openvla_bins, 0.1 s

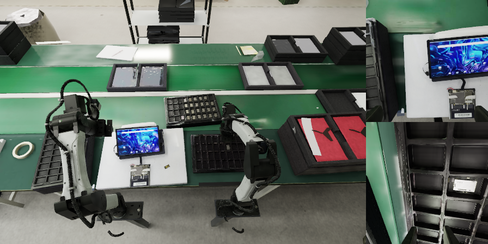R 231 84 1042, 0 38 93, 4 93 -38, 28. L -354 32 795, -3 12 99, 100 -1 4, 94. Camera 990, 1 -55 -83

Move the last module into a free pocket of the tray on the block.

134 134 129 123 129 128 63 128 128 128 128 128 128 255
